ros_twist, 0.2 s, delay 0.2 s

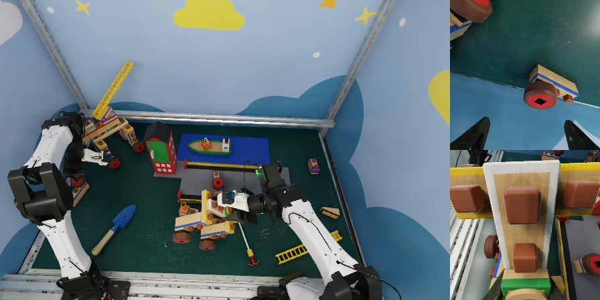R 205 -95 189, 1 80 -60, 99 6 10, 31. L 391 472 117, -1 30 -95, -96 -27 -8, 80. Camera -115 -76 901, 62 -1 -78, 3 -100 3

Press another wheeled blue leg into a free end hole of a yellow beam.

right_twist: {linear: {x: -0.023, y: 0.073, z: -0.002}, angular: {x: 0.08, y: -0.53, z: 0.46}}
right_gripper: {position: 0.000}
left_twist: {linear: {x: 0.002, y: 0.000, z: 0.000}, angular: {x: 0.00, y: 0.00, z: 0.00}}
left_gripper: {position: 0.081}
